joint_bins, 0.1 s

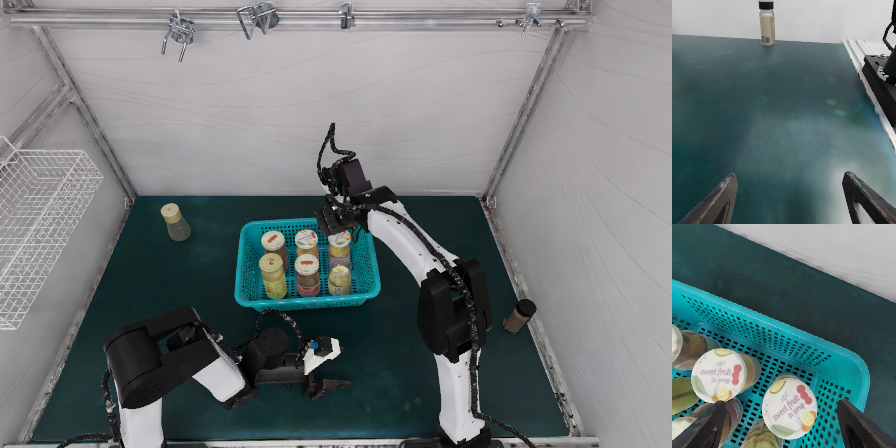R joints 25 117 107 -42 -2 -1, 490 -64 193, 55 28 -79, 45 -89 -1, 78. L joints -55 110 26 63 26 8, 175 -75 62, 13 -94 -31, -99 -14 3, 72. Camera -127 -50 895, 65 -2 -76, -1 -100 1

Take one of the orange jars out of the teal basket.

128 124 121 132 128 128 217 128 128 128 128 128 128 197
